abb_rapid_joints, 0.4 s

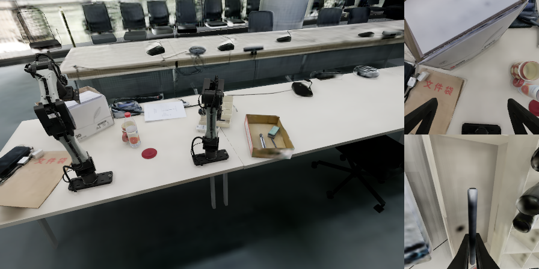R joints -24 86 44 -22 0 -89, 300 -442 48, 39 -17 -90, 82 -38 43, 9. L joints 14 78 99 -84 5 11, 276 361 310, 45 2 -89, 3 -100 -1, 94. Camera -793 -48 849, 75 -20 -63, -26 -96 0
T_ROB_R: MoveAbsJ [-23.6,86.2,43.8,-22.3,0.1,-88.8], vmax, fine, tool0;
T_ROB_R: g_MoveTo 9.0;
T_ROB_L: MoveAbsJ [13.7,77.8,98.8,-84.4,5.2,10.9], vmax, fine, tool0;
T_ROB_L: g_MoveTo 94.0;

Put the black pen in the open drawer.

T_ROB_R: MoveAbsJ [-23.7,93.7,44.1,-11.2,0.2,-89.9], vmax, fine, tool0;
T_ROB_R: g_MoveTo 0.0;
